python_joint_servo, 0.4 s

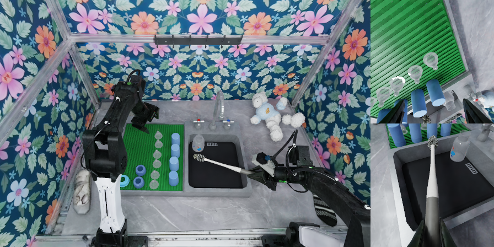R joints -4 65 31 -27 -51 -57, 235 -190 117, 32 75 -58, 92 -39 1, 19. L joints -6 120 116 -73 15 -66, 444 218 164, 16 -27 -95, 84 -47 28, 75. Camera -116 86 856, 63 -2 -77, -1 -100 1
right.servo_j([-0.066, 1.137, 0.534, -0.465, -0.888, -0.991])
right.gripper.move(0.019)
left.servo_j([-0.102, 2.093, 2.020, -1.275, 0.270, -1.159])
left.gripper.move(0.075)

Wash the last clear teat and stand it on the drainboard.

right.servo_j([-0.024, 1.418, 0.598, -0.458, -1.046, -1.269])
right.gripper.move(0.000)
left.servo_j([-0.127, 2.075, 2.054, -1.292, 0.184, -1.044])
left.gripper.move(0.096)
